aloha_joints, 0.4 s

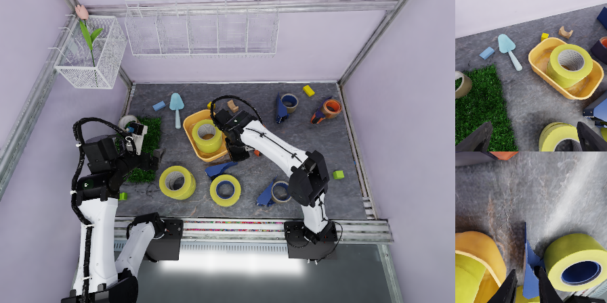R joints 45 121 108 -78 -5 114, 278 -6 104, -7 6 -100, -94 -34 5, 23. L joints 12 50 54 -48 23 21, 266 288 234, 71 -25 -65, -33 -94 1, 91. Camera 0 0 851, 38 3 -93, 2 -100 -3
[0.205, 0.880, 0.936, -0.836, 0.401, 0.364, 0.99, 0.779, 2.113, 1.887, -1.353, -0.091, 1.993, 0.25]

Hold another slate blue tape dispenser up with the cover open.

[0.205, 0.880, 0.936, -0.836, 0.400, 0.364, 1.00, 0.780, 2.093, 1.917, -1.386, -0.073, 1.990, 0.26]
